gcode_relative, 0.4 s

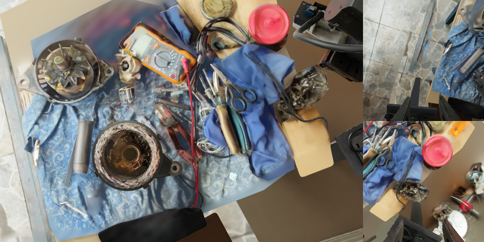R 193 -284 215, 29 9 -95, 56 -82 9, 48. L 241 378 226, 31 2 -95, 10 -99 1, 35. Camera 85 69 1036, 15 -8 -99, -47 -88 0

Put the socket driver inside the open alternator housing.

T1 G91 G1 X-22.5 Y45.2 Z-26.5 A-3.1 B2.4 C10.2 S46.4
T2 G91 G1 X-11.0 Y-19.6 Z-27.7 A-0.8 B3.6 C3.9 S34.7
